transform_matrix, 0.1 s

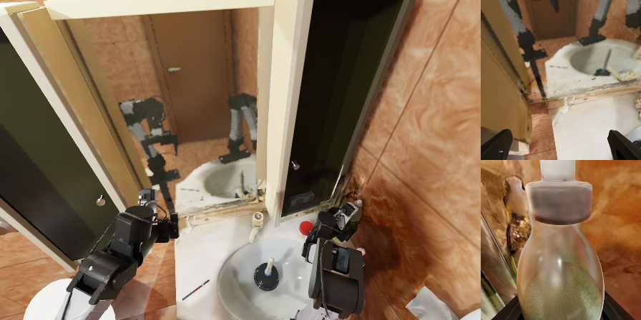R 348 -477 154, 48 -87 -13, -88 -48 2, 62. L 280 176 316, 84 1 -54, 0 -100 -1, 92. Camera -69 -60 895, 71 -1 -71, -3 -100 -1
right matrix: 0.078 -0.876 0.476 0.348 -0.106 -0.482 -0.870 -0.477 0.991 0.017 -0.130 0.154; gripper: 0.062
left matrix: 0.545 0.002 0.839 0.280 -0.011 -1.000 0.009 0.176 0.838 -0.014 -0.545 0.316; gripper: 0.092

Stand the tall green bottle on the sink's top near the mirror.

right matrix: 0.081 -0.863 0.498 0.350 -0.113 -0.505 -0.856 -0.477 0.990 0.013 -0.138 0.151; gripper: 0.047
left matrix: 0.544 0.002 0.839 0.280 -0.011 -1.000 0.010 0.176 0.839 -0.014 -0.544 0.316
